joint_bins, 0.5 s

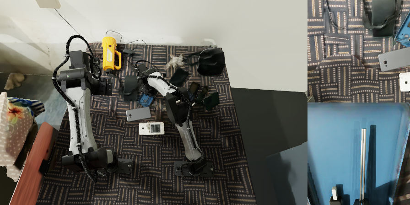R joints 32 135 113 -60 8 59, 427 34 41, 19 -4 -98, -45 -89 -5, 3. L joints 13 77 98 -84 7 11, 274 250 312, 46 -2 -89, 0 -100 2, 94. Camera -132 13 932, 49 0 -87, 4 -100 2

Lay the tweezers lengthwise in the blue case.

128 129 129 128 128 128 57 128 128 128 128 128 128 255
